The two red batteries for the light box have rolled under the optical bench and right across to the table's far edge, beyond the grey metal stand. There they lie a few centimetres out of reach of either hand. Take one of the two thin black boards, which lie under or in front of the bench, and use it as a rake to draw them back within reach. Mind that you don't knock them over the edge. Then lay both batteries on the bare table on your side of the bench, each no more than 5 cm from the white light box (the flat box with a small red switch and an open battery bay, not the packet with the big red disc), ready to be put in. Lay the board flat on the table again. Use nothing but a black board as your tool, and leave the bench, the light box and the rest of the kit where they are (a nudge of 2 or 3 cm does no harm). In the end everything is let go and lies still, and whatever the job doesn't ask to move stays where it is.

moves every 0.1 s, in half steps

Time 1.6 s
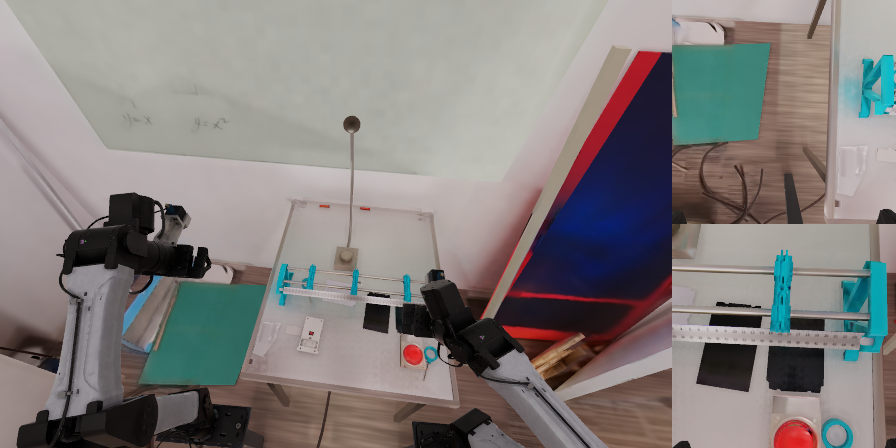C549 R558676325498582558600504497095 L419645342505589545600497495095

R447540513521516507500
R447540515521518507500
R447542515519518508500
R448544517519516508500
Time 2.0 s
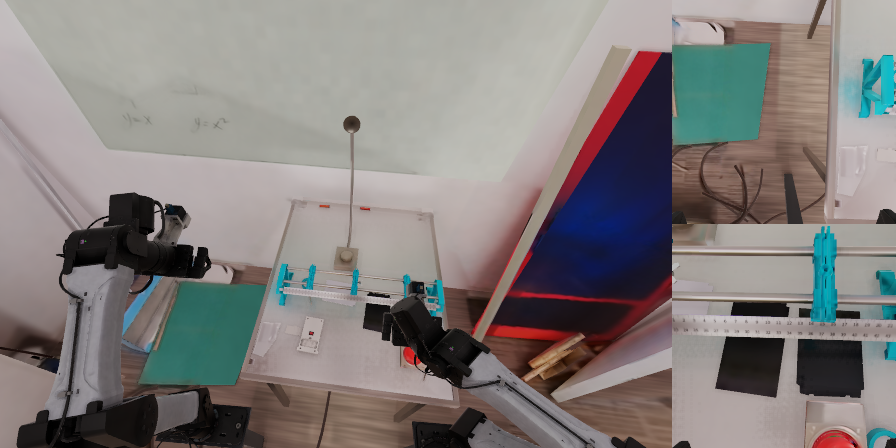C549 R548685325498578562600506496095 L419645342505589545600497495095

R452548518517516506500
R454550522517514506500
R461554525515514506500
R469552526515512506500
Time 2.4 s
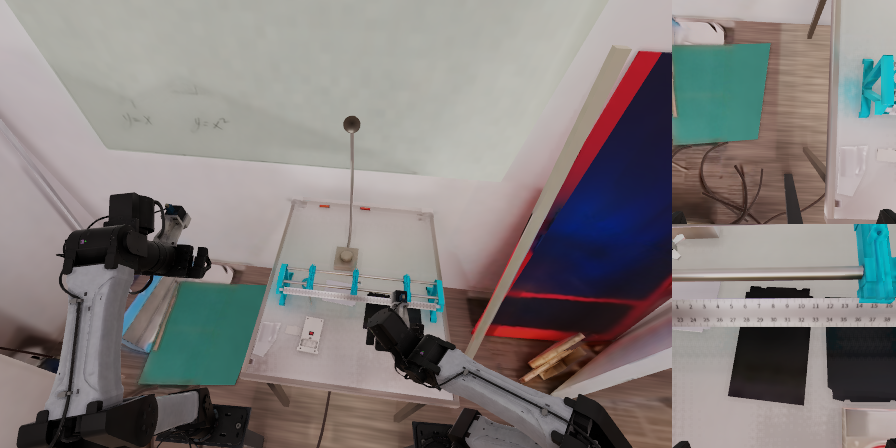C549 R541696326500577564600506493095 L419645342505589545600497495095

R479536523515510506500
R483526522513508506500
R485520522511506505500
R488522518508506503500
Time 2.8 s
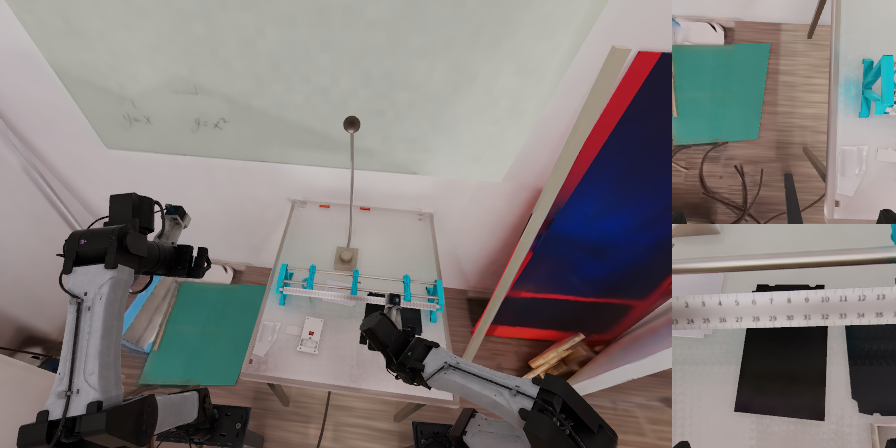C549 R538702328499575566599509491095 L419645342505589545600497495095

R492524513508504501500
R495518509506504501500
R497512508506504499500
R497510508506504499500
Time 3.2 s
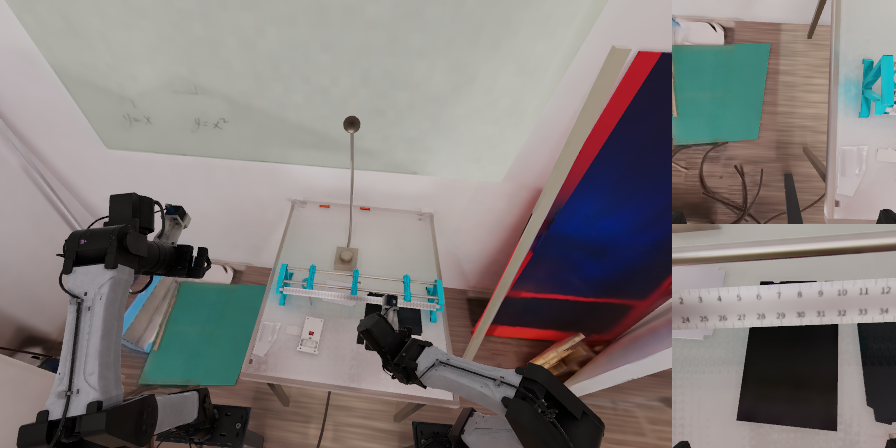C549 R536706330499574567599510491095 L419645342505589545600497495095

R499514506504504499500
R499518504
R501516504
R502512502
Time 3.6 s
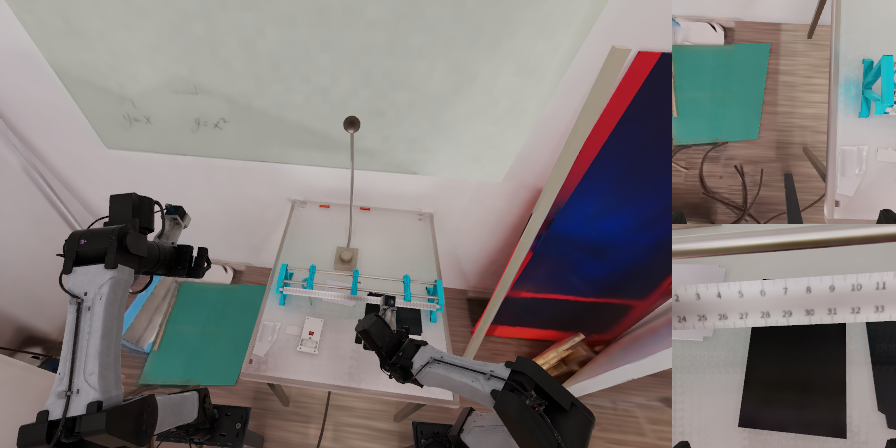C549 R536708330499574567599510491095 L419645342505589545600497495095

R502506502
R504504499
R506504499
R506504499
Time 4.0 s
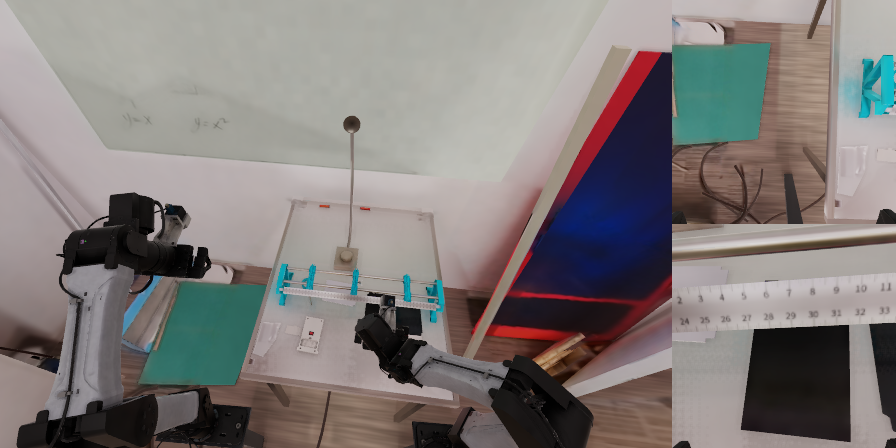C549 R535708331498573568599511491095 L419645342505589545600497495095

R506504497
R506504497
R506502499
R504500499
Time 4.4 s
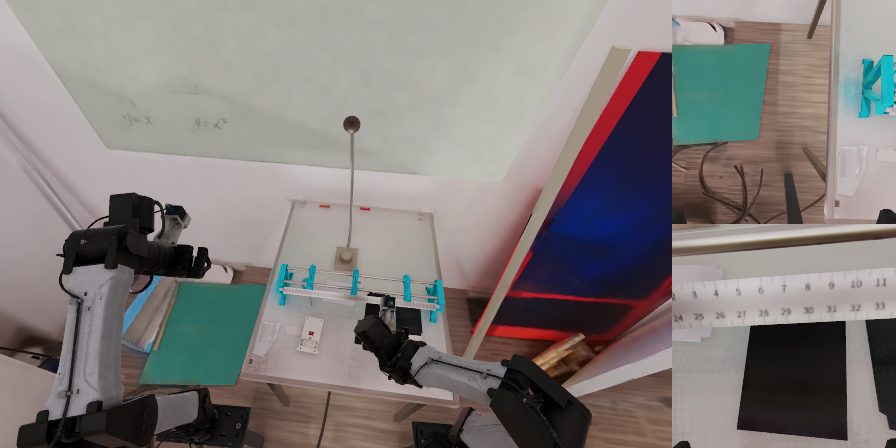C549 R536708330500573568599510490095 L419645342505589545600497495095

R502500500
hold
hold
hold
R500506502500500498500
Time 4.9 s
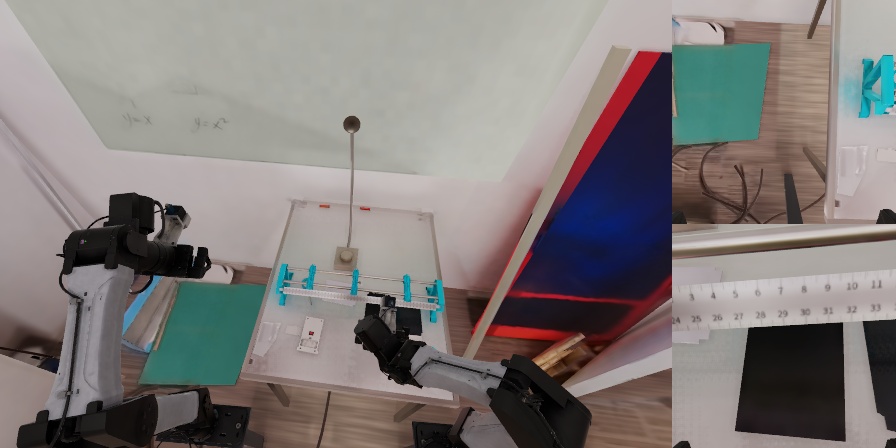C549 R536708331500573568599510489095 L419645342505589545600497495095

R501510506498502496500
R500520518495506495500
R498524529493510493500
R495522537495512495500
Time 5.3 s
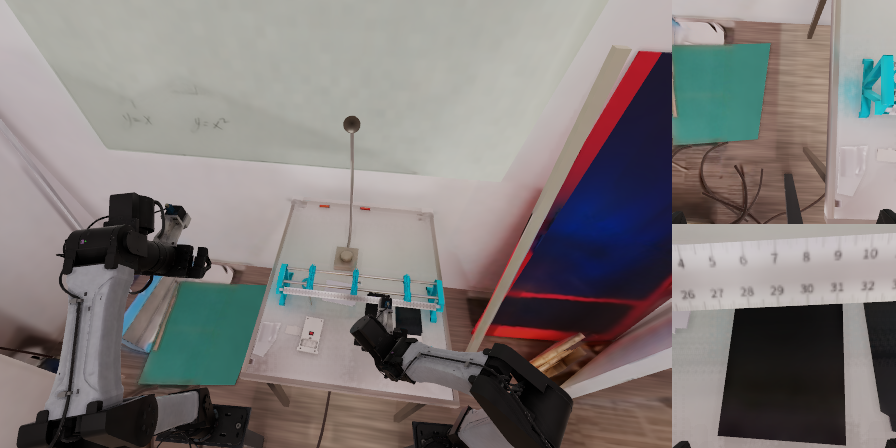C549 R536714331505576565599504487095 L419645342505589545600497495095

R495514539498512496500
R500506528498510498500
R499504522500508498500
R500504518500506498500
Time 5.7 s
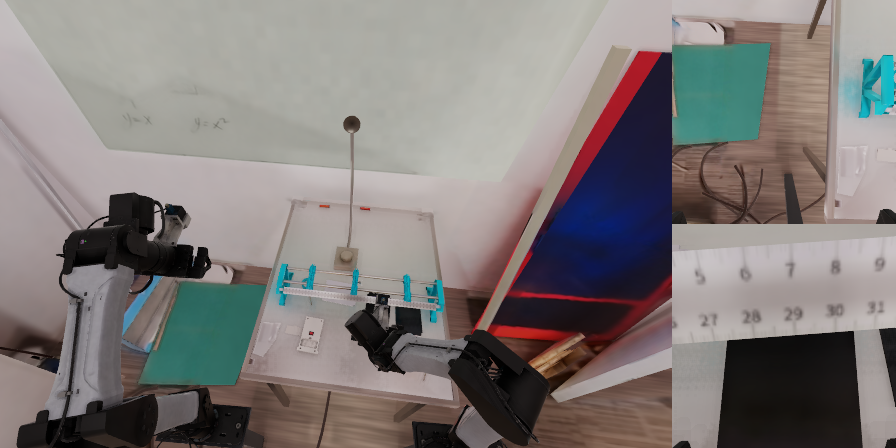C549 R536717334510577563599501484095 L419645342505589545600497495095

R502504514
R502506514
R500504514500504500500
R498504516
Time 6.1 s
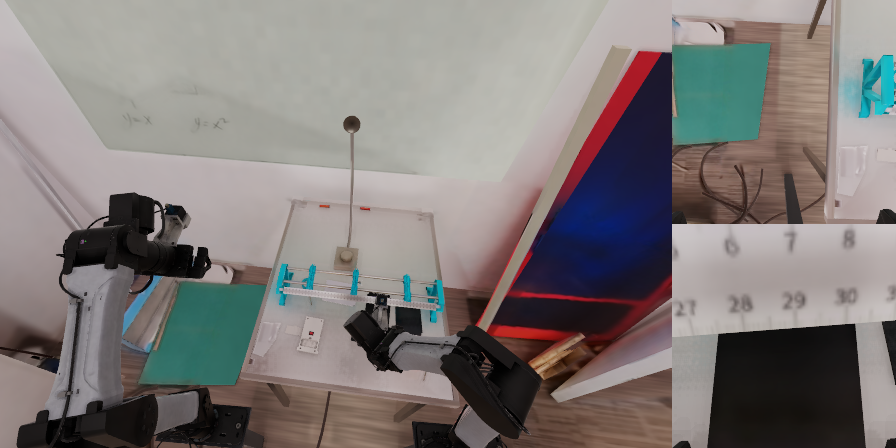C549 R536719334511578562599499483095 L419645342505589545600497495095

R498506514498504500500
R501512510
R503510508
R506510503
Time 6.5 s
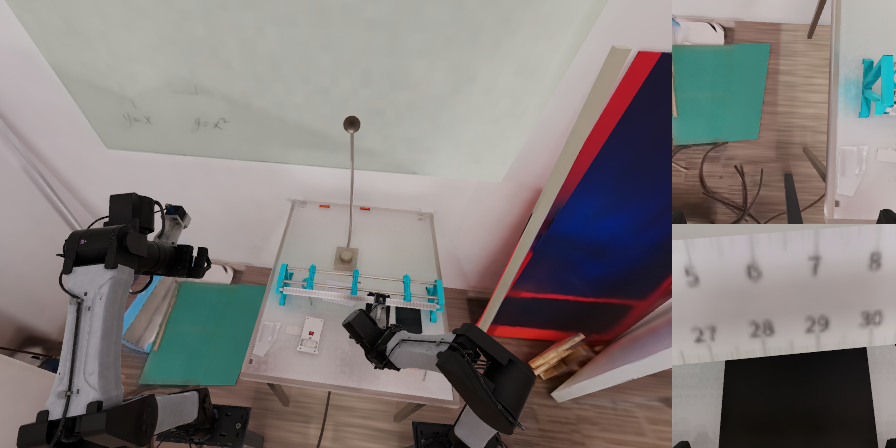C549 R535719336511576563598501482095 L419645342505589545600497495095

R506510501494500497500
R508510501494500497500
R506510499494500497469
R508510499494500497469
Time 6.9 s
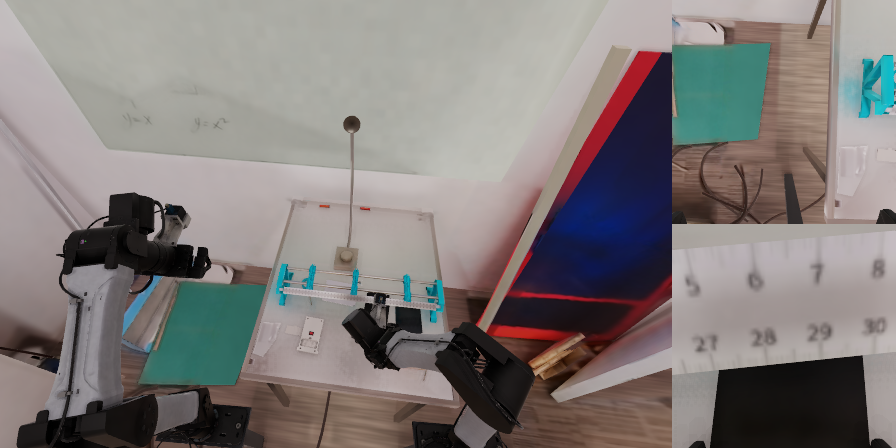C549 R535719337511576564598501481079 L419645342505589545600497495095

R508510497494500497484
R507508495494498497487
R505508493494498497487
R503508494494498497487
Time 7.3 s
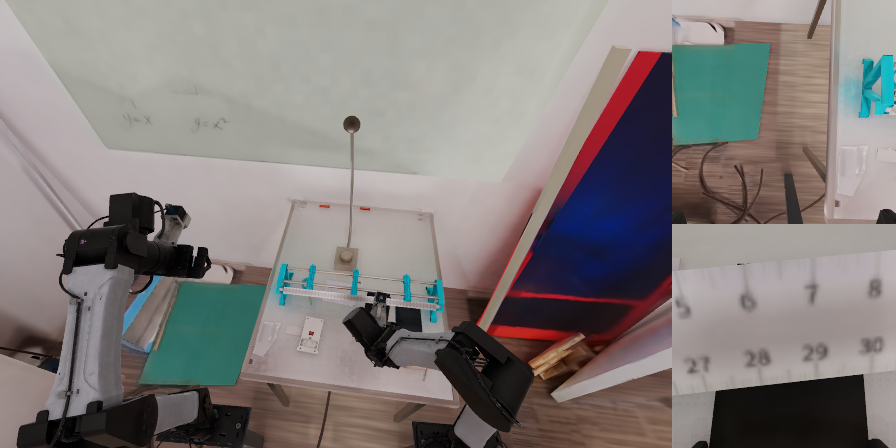C549 R535719337512576564598501481077 L419645342505589545600497495095

R503508492494498497490
R503508492
R503508492
R503508492
R503508492
R503506494
R503506494
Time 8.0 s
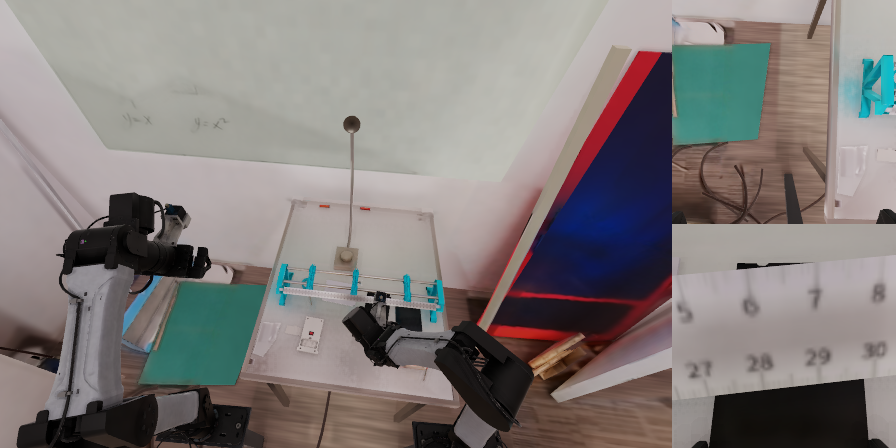C549 R535719337512577563598501481078 L419645342505589545600497495095

R505506493
R503506494
R503506494
R505506493
R503506494
R503506494
R500500486
R497492476
R492482457498498498490
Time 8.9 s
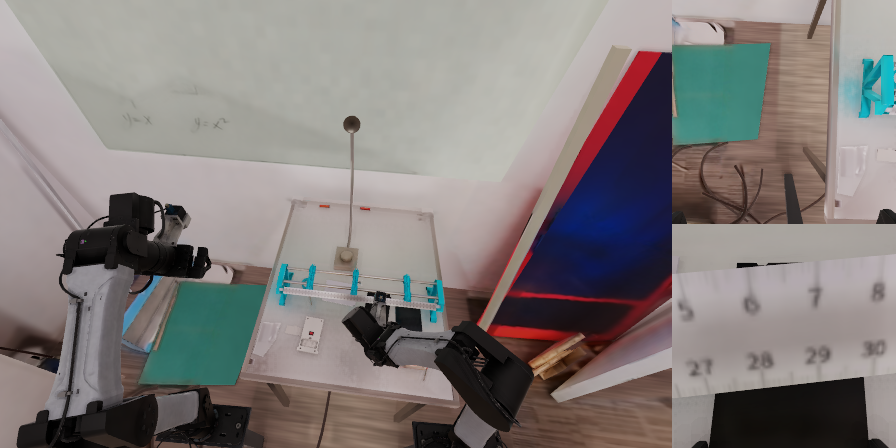C549 R535719337513577563598499481078 L419645342505589545600497495095

R490474439
R484470423502494502490
R480466420507492505490
R474460425511492509490
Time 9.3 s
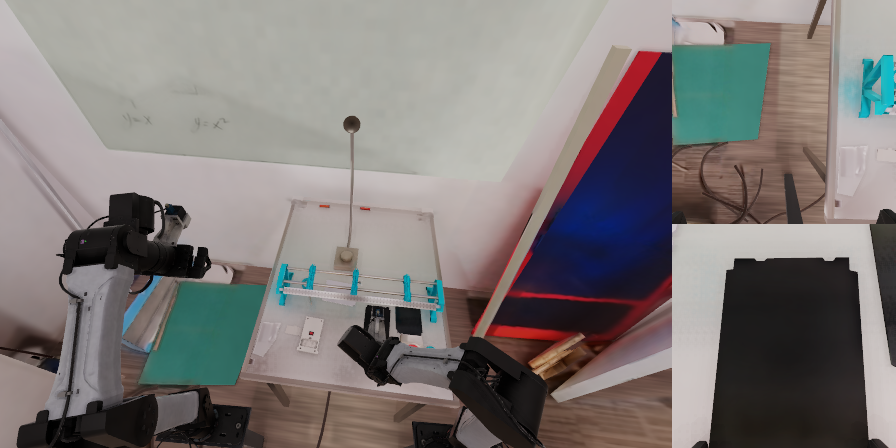C549 R535719322512580559599492489077 L419645342505589545600497495095

R471454429514492512490
R465438450520484518490 L510500499502506498500
R460422469527476525490 L518502496505510495500
R452408500532468530490 L539502491511522489500
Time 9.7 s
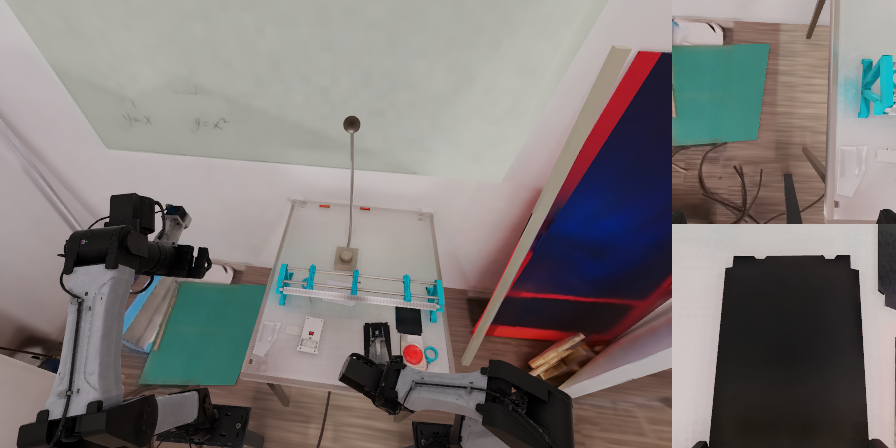C549 R535716309507581559599489504077 L420646342506589545600496494095

R442398521537462534490 L561502486516534482500
R438396532537456534490 L577494484523542477500
R434394535537452534490 L585490485527546474500
R430390535537450536490 L587490487527550474500
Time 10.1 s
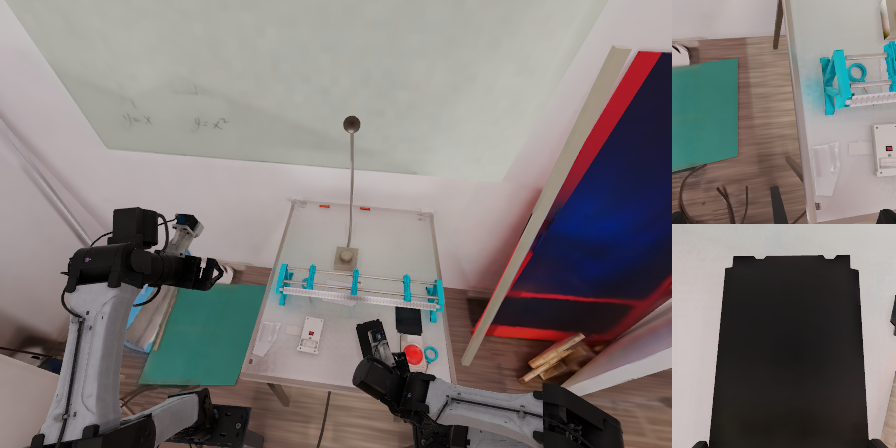C549 R534709307489578562596492527077 L429647339523584549597487477095

R430386537539450537490 L589490489529550474500
R430384535539450539490 L589490489529552474500
R430380535540450541490 L589488487529552472500
R430376537540450543490 L589484487529552472500
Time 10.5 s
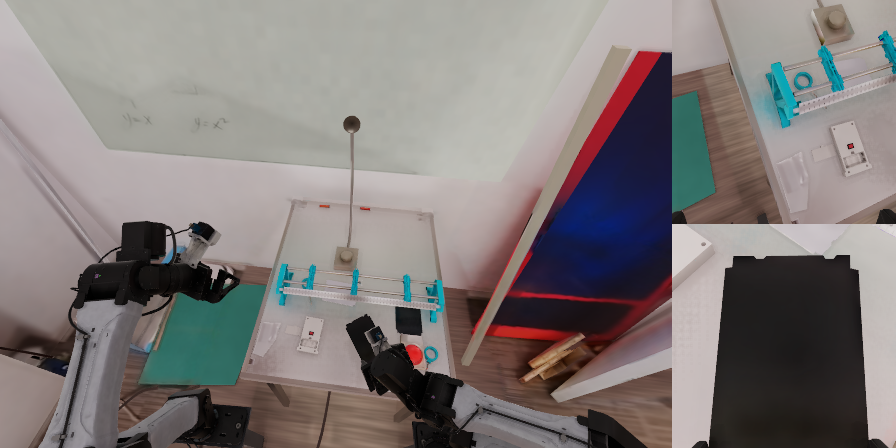C549 R531703308468574560586496550077 L441648337543575550587480455095

R430374537540448545490 L589484487531550472500
R430374537541448549490 L591484484531550472500
R430372537541448553490 L589482483530550470500
R430368539544448557490 L587480483530550470500
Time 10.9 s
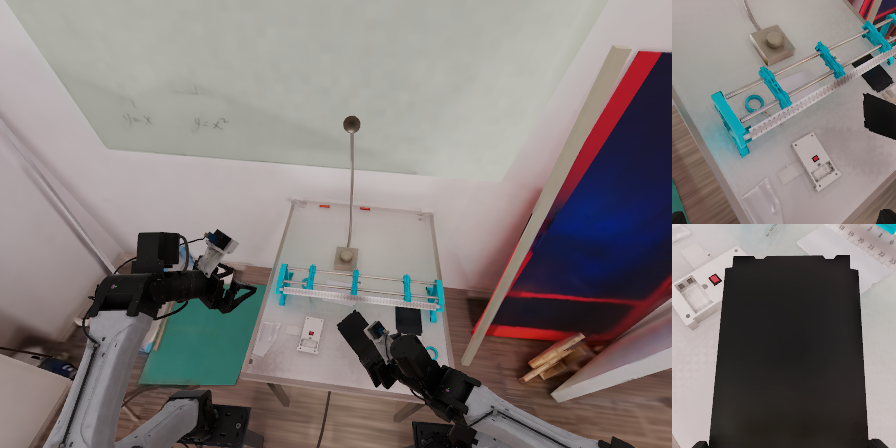C549 R529699310448568552573503568077 L453649334562564545572476435095

R432362539546448559490 L584480481530550470500
R438370534543460553490 L563480486525538477500
R440370532545460553490 L560478484527538476500
R444370533545458553490 L566478481529540476500
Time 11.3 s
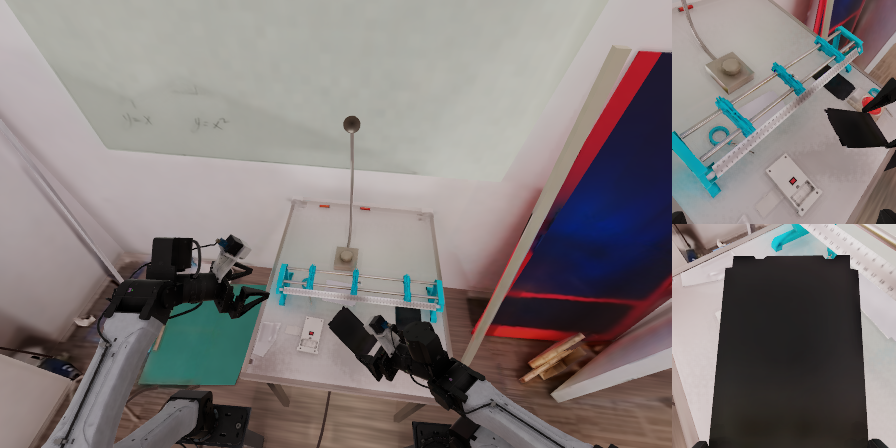C549 R524694312429557541557512581077 L462650333576553538556475421095

R448368539548456556490 L578482476529546472500
R451362541550452558490 L582480475530548470500
R456364532551462550490 L556476483525536477500
R458358532555462549490 L554476483525536477500
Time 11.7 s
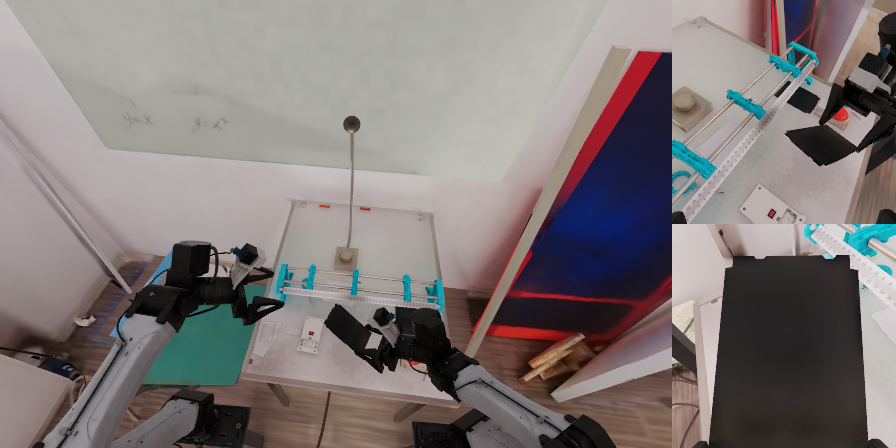C549 R521692314415545528540521589077 L473650330587541527538479410095

R462362531554472542490 L537476487520526481500
R465362539554470544490 L550486482520534479500
R467364541554466546490 L558490481519538477500
R469366542554464546490 L564492478521542475500
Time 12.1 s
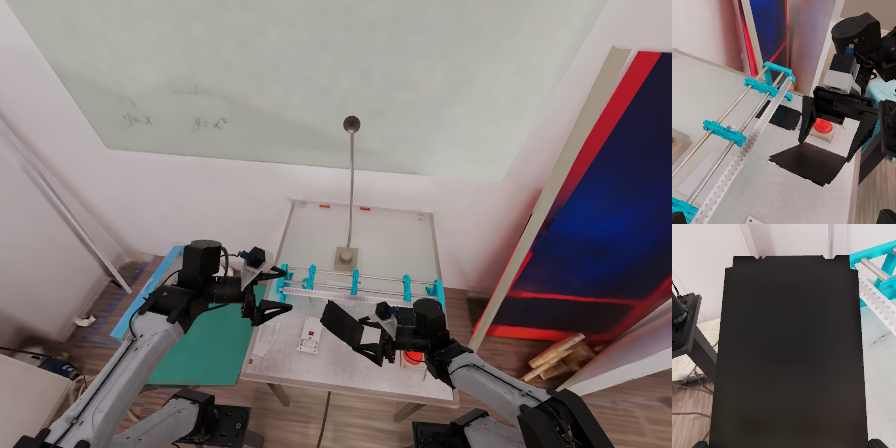C549 R518687316406531516524523594077 L480649328593532516523484404095

R474372536554470542490 L552490481519534477500
R479378525555476535490 L542484485518530480500
R482388520552484530490 L538480485516526482500
R485400522545490524490 L534484486514524482500
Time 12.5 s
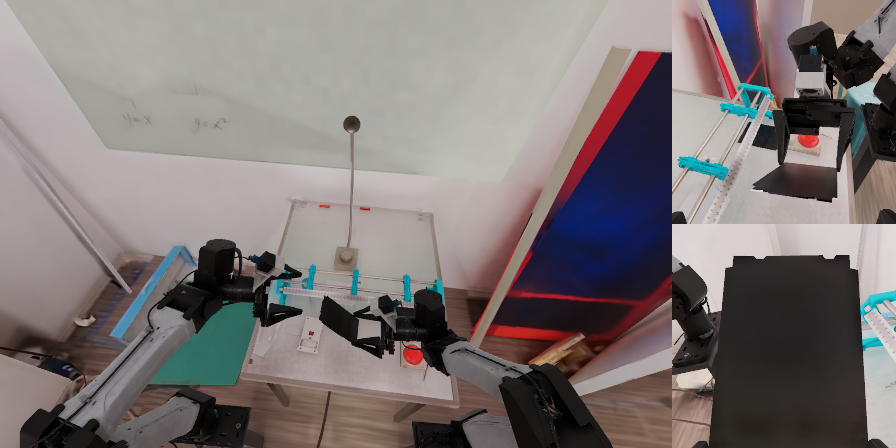C549 R516681318402520506510518598077 L487649326597524506509491401095

R487408526543494523490 L528490484510522485500
R489412528541496521490 L524492485508520487500
R491416527539498519490 L518490486505516489500
R493418525537500518490 L518492486505516491500
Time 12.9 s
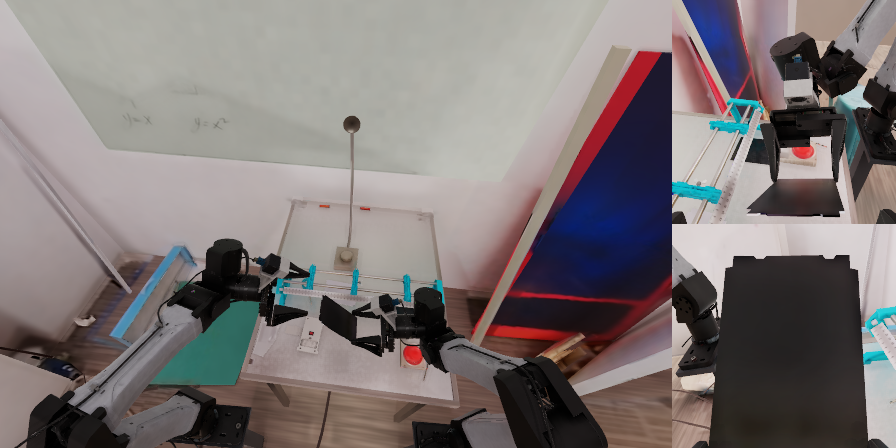C549 R515680318401516503506516599077 L490648326598520501502495400095

R493420525536502516490 L516496486505516491500
R493422525536504514490 L518498486503516492500
R493424525534504514490 L514498486503514492500
R495430523534504514490 L508496487501510494500
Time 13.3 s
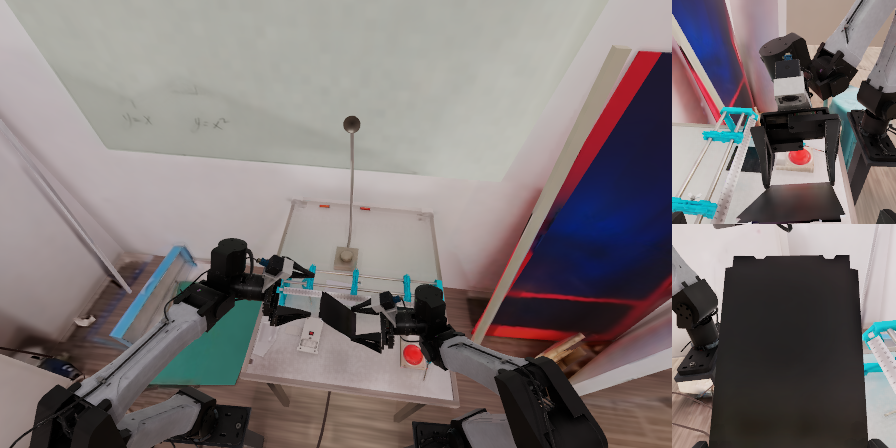C549 R515677319401514503505513599077 L492648325598518497497497400095

R496444517530504510490 L504498487499508496500
R497460510523504509490 L502498488498506496500
R499472508517504506490 L502500488498506496500
R499484506513502504490 L502500488498506496500
